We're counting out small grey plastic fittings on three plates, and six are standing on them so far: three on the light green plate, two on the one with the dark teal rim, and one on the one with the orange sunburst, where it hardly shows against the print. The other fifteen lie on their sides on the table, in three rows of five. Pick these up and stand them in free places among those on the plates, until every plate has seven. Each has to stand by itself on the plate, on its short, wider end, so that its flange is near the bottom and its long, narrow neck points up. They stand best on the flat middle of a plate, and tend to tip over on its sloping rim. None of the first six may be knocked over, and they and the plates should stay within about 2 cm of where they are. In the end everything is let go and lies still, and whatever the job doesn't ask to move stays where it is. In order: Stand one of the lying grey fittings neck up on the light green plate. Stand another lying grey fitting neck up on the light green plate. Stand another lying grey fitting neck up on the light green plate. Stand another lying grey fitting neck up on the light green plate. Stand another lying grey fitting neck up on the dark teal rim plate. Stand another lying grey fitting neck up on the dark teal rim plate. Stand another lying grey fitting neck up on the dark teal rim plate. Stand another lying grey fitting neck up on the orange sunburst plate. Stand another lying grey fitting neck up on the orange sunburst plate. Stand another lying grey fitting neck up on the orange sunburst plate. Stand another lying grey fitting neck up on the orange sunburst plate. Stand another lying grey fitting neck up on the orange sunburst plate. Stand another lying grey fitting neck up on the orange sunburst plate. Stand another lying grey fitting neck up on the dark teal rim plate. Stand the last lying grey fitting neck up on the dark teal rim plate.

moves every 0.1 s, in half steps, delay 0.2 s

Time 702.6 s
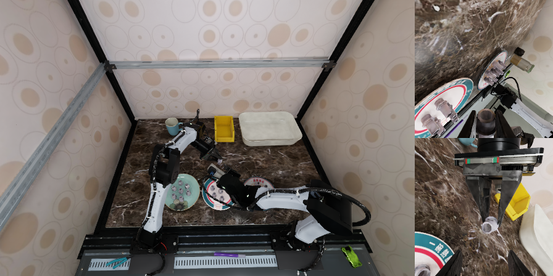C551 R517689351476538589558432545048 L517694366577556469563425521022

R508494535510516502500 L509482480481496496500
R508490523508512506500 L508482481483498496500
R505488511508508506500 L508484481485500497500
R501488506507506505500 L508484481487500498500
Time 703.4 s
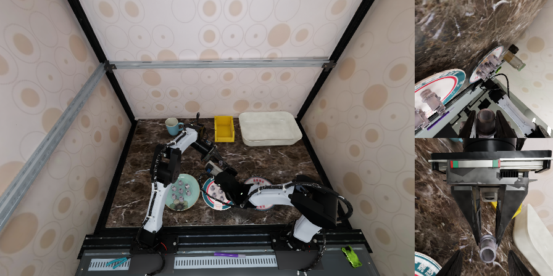C551 R516690357483534593559428537048 L518693363579550465561429535022

hold
hold
hold
hold
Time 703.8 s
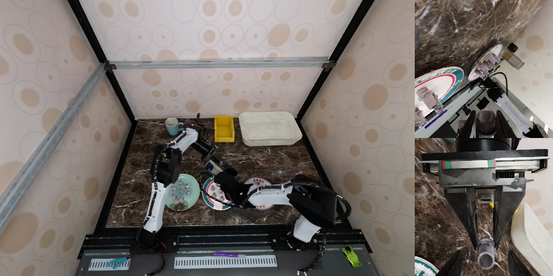C551 R517689357485532594560428534048 L519693362579549464561429536022

hold
hold
R500502500500500500461
R498500499500500500461
R500500500500500500481
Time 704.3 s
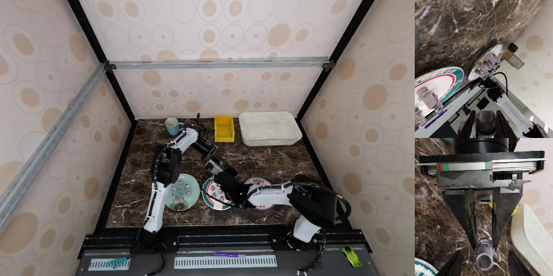C551 R517689357485531594561428534048 L519693362579549464561429536022

hold
hold
R500500500498500499495
R500500500498500499505 L500498500502500501517
L500498500502500501517
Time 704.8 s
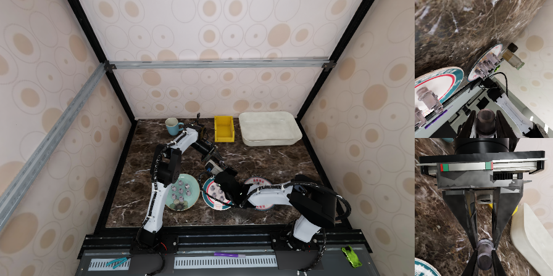C551 R517689357485531594561428534014 L519693362579549464561429536022

R499498494500498500500 L495502514504498501511
R499496487500496500500 L490506525509498501500
R493510461487484505500 L477518557533498508500
R485522434474474509500 L466530588556498517500
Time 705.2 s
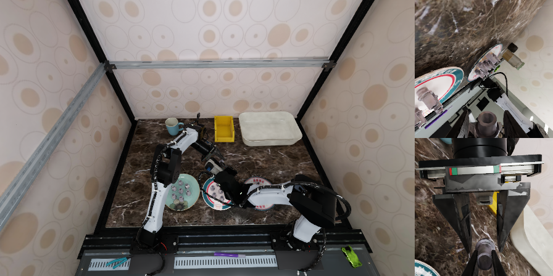C551 R516689358485531594562429534014 L519693362579549464561429536037

R495526409456464521500 L451532617586500530500
R507524395443462529500 L444526634606500540500
R527528387429468536500 L433508649623498551500
R534538380419470536500 L425492657631496560500
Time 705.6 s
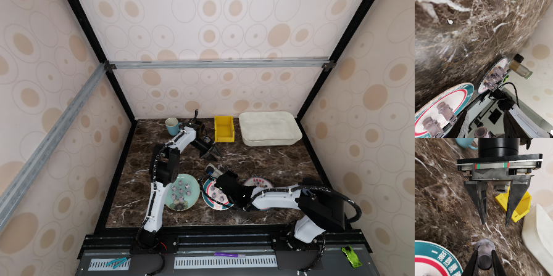C551 R515690350473539588562437547014 L515697371575562476566428520037

R542552383413478530500 L418494660625492565500
R549564391414486523500 L417502659616488568500
R543568410422492511500 L425522640596484564500
R537568426431496505500 L434530620580484560500
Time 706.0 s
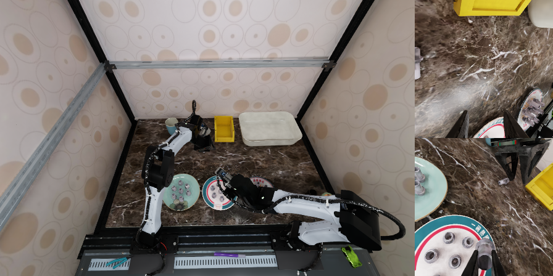C551 R519689336453556568565470569014 L505698387556581515583446484037

R525558449444500500500 L458532585559490548500
R516542467458500498500 L479528561545494536500
R507526476472498498500 L490514546533496523500
R501514481483496500500 L493506539524496514500
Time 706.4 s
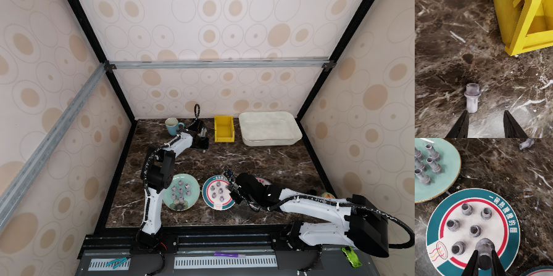C551 R524696329452572550568494574014 L496707398532586540594476475037

R500508483490496500500 L493496539520496509500
R500506486493496500500 L495494535517496507500
R501506488493494500500 L496496531515496506500
R501504488496494499500 L497498529514496505500
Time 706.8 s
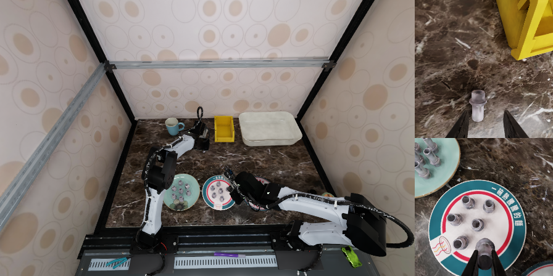C551 R525698328453575545569499573014 L496708399528585546595483473037

R500504490496494499500 L499498526512498504500
R500502493 L500502517508498503500
R501500496 L500506510
L502508504
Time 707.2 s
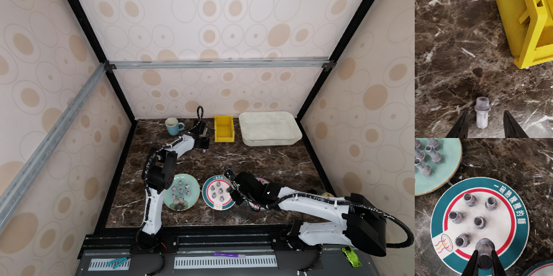C551 R525698327452576543568501573014 L495707402526583550595486473037

L503506499
hold
hold
hold
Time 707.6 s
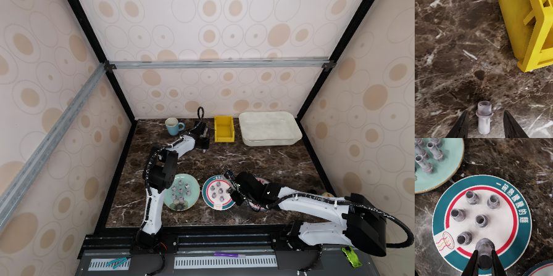C551 R525699326452577542567502574014 L495708403524582551596488474037

hold
hold
hold
hold
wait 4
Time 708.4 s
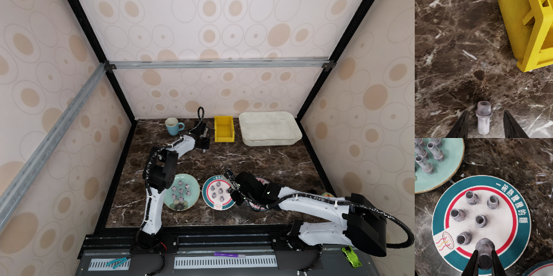C551 R525699326452577542567501574014 L495708403524582551596488474037

hold
R499520502496502495500 L500508500497502501500
R499540504492502487500 L503520499
R498554506490502483500 L503532499495502504500
R497562508486500481500 L503544499492502504500
R501544506492500487500 L503544499492502504500
R499524504496500492500 L501538498493502503500
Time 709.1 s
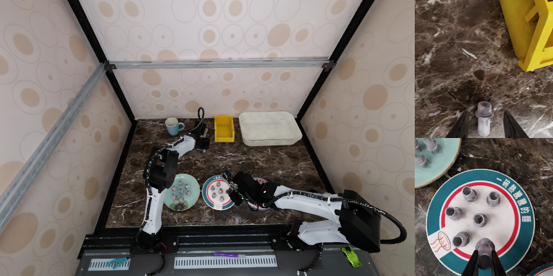C551 R525703327456581539567500574014 L495710403524583550596488474037

R499512502 L500526500
R497510501 L502520501496502502500
R497510501 L502514501
R497510501 L502510501
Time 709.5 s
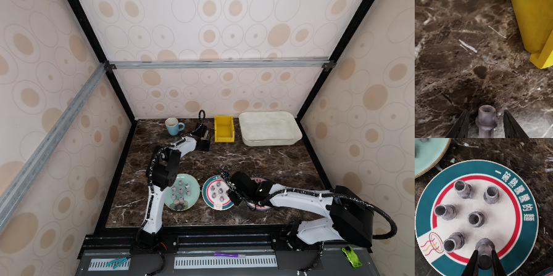C551 R525706327459583538567500574014 L495715402523585548596489474037

R501520498496500495500 L501510498
R503526495496500492500 L499510497
R503526495496500492500 L499510497
R502520497496500495500 L499510497
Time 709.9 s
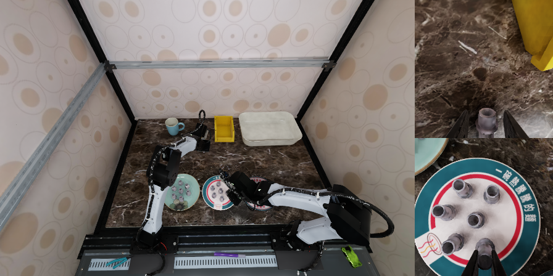C551 R525708327460584537567499574014 L496716403523585548596489474037

R503510499498500496520 L499510497499502502478
R503504499498500499520 L499506497499502502478
R500494500502500501513 L499502497499502502487
R501488498502500504500 L499502497500500500493
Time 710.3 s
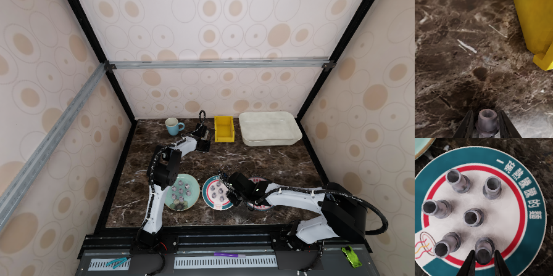C551 R525710327462586535567499574027 L496717403523585547596489474025

R501482498505500506500 L499492497500500500493
R501474498506500509500 L499484497501500498493
R498452503514500515500 L508470474494498491490
R497436508518500520500 L515456450485498483490
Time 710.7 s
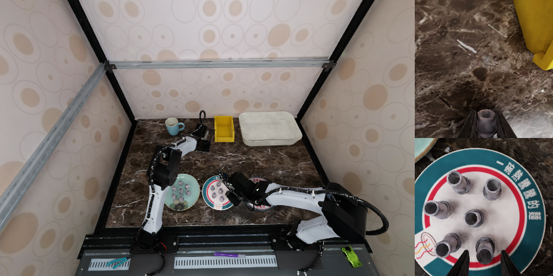C551 R525709327461585536567499574033 L496717403523585547596489473022

R482394536548500526500 L523432411466490462504
R470362564574500530500 L526406382448480445500
R455356579598504524515 L527384363432470436490
R447360580608508516515 L525382355420464433490
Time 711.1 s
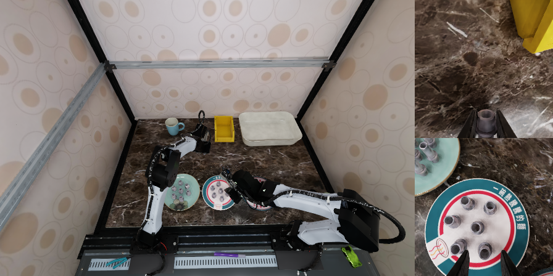C551 R523697330452575546567497574033 L498715396529587539595479476022

R438402576601516502507 L519404350411464438504
R434438578591526495500 L509428350406464447500
R440480575571530489500 L504454369410466457490
R445486572557532491500 L503464387419470466490
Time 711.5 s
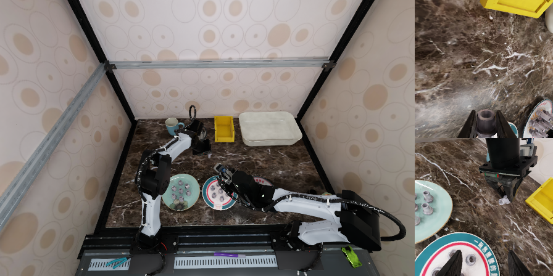C551 R514682340447546571567471569048 L503699381549585521587451496022

R462478561543528501500 L501470421437476476504
R476482549531522504500 L496472446452482481500
R492492543519518504500 L495474465470486487490
R500500546512518504500 L494476477480490491490
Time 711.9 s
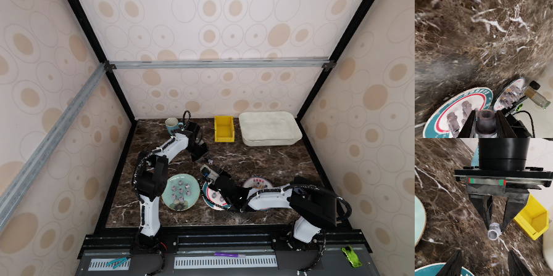C551 R503689351461530587566444550048 L504696366562579497576442530022

R502494536508514506500 L496478481486494493504
R506490523505512506500 L495480482489494495500
R506486512505508506500 L494480484492496494490
R504486505505506506500 L495480487492496494490
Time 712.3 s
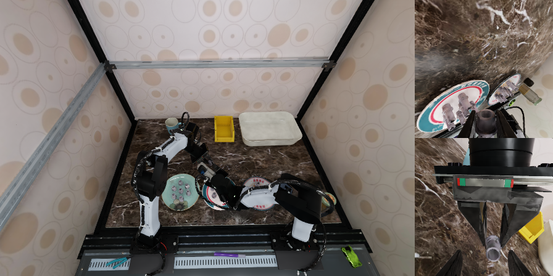C551 R502691356466527590568441544048 L504695364564577494573443537022

R504490505504506505500 L495482487493496495504
R504490505504504505500 L495484489495496497500
R502492504504504505500 L498488492498498499490
R502494501 L499496494
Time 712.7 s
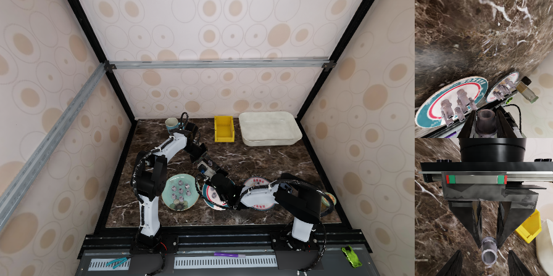C551 R502690356466526591568441542048 L503695364565576492572443540022

L498504496497500501504
L499508497
R500504500 L498506499499500502490
R501506498 L499506502
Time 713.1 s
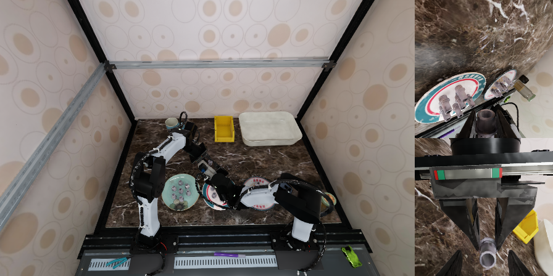C551 R502688357468523592571442540048 L503692363566575492571442541022

R501506498 L499506502500500500504
L499504502
L501504503500500500490
L501502503
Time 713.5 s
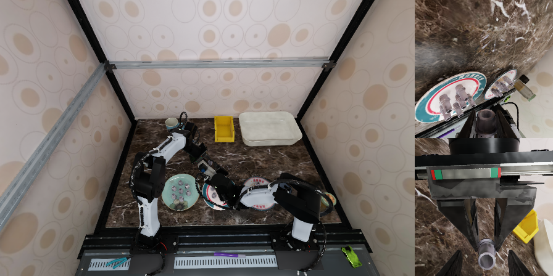C551 R502689357468523592571442540048 L503692362566575492571443541022

L501502503502500501504
hold
L501502503502500501490
hold
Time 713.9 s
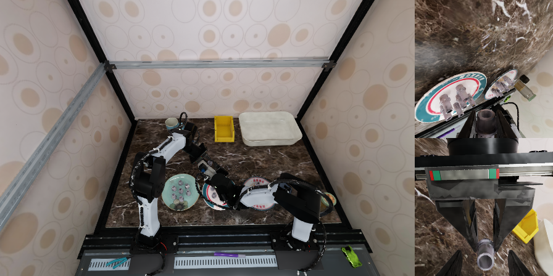C551 R502689357468523592571442540048 L503693362566575492571443541022

L501502503502500501504
hold
R501502498498500499461 L501502503500500500490
R501502498498500499461
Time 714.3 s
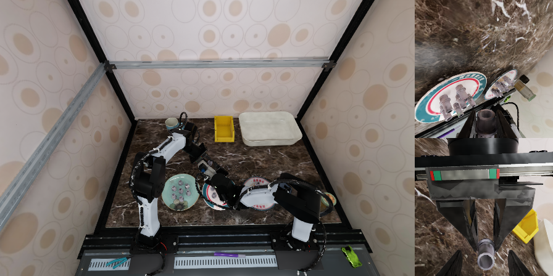C551 R502689357468523592571442540048 L503693362566575492571442541022

R500502500498500499481 L500502500500500500504
R500502500498498499495
R500502500498498499495 L502502501500500500490
R499504497498498499495
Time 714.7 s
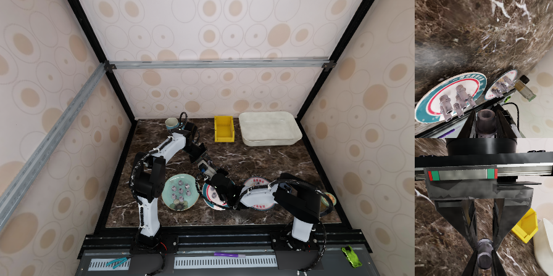C551 R502689357468523592571442539014 L503693362566575492571443541022

R499502497498498499505 L502502501500500500504
hold
L502502501500500500490
L499500502
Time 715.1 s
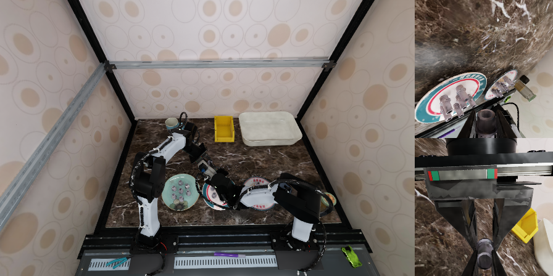C551 R502689357468523592571442539014 L503693362566575492571443541022

L499500502500500500504
L501502503500500500517
L502502501500502500516
R500498490498496499500 L494500505500498500511
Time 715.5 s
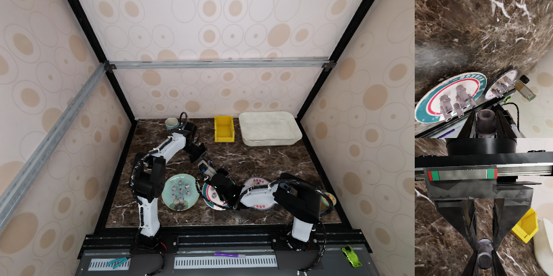C551 R502689357468524592571442540014 L503693362566575492571443541024

R496486485502496501500 L488498511
R495502458493474485500 L460500509515502510500
R496520432483454469500 L432502507528506522500
R513522414469434457500 L414496487547520537500
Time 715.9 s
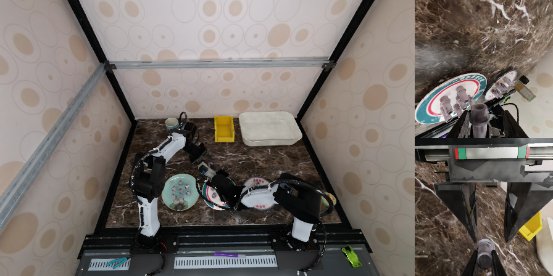C551 R503692355466528590567440544014 L502693363566575493571442541037

R528522407461420451500 L405478468562532551500
R552518407450414453500 L401458453574546559500
R574522408441414455500 L396452447580554567500
R577526420435424464500 L400462438573558570540
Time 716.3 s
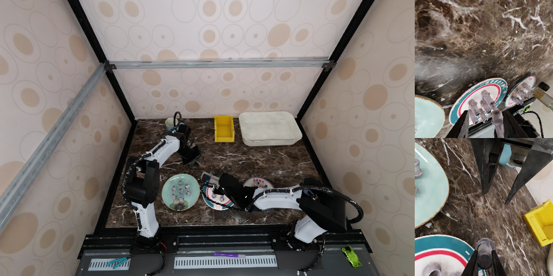C551 R506694345451545574544439566014 L492695361555583500579447530037

R570524431431434474500 L404472431567558571540
R547516457435450484500 L420480440556552566525
R531510473441462493500 L433486449547548559500
R509518487455472495500 L457488470537538545500
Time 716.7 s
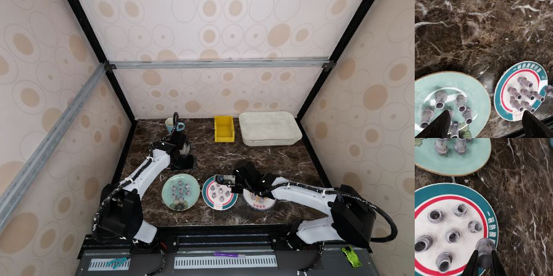C551 R520696337444572540511459590014 L479688350533592521595468492075

R501524496463480497500 L472494481525530534500
R495516497477486498500 L482496495517518524500
R492502497489488502500 L487494501513510516500
R491494499496492502500 L488494504510506510500
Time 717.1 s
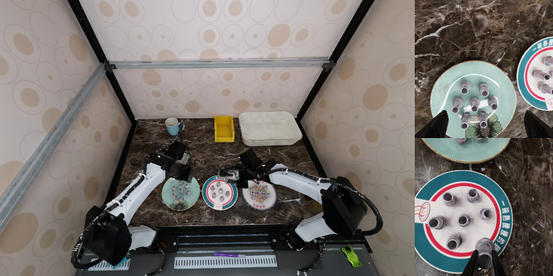C551 R525699337444582513500484599014 L472686342518593532594493467079

R490492500501492503500 L491494503510504507500
R489492505501494503500 L493492503509504504500
R488492506501494503500 L493490503509502504500
R491494506501494503500 L495490504508502503500
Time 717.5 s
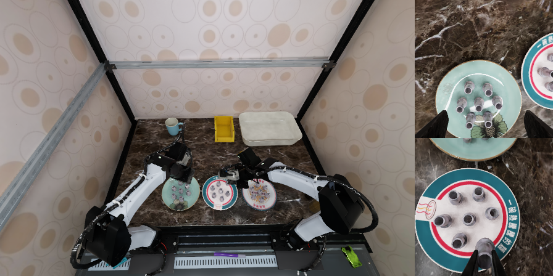C551 R525699336444582509498488599014 L471687342515593533593497464079

R496498502 L498494503
hold
hold
hold
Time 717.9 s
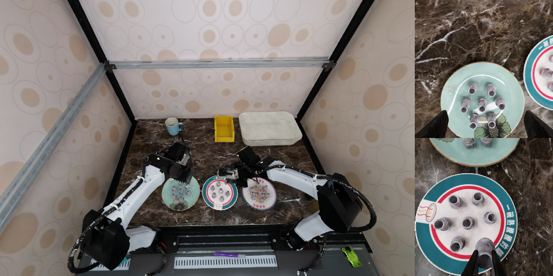C551 R524698337442581507495488599014 L471685342514592536593500463079

hold
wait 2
R499520502496502495500
R498540503488502492500
R498554503486502488500
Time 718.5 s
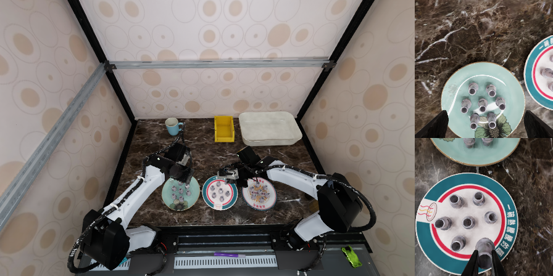C551 R524698337442581507495488599014 L471685342514592536593500463079

R499556502486502488500
R502532501492502494500
R501512503
hold
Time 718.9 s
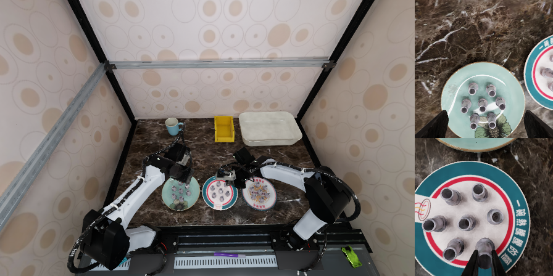C551 R524706337447585501495496600014 L471685342514592536593500463079

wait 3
R501508498497502498500
R502518497495502497500
R502522497493502495500
R502522497495502494500
R501512498497502498520
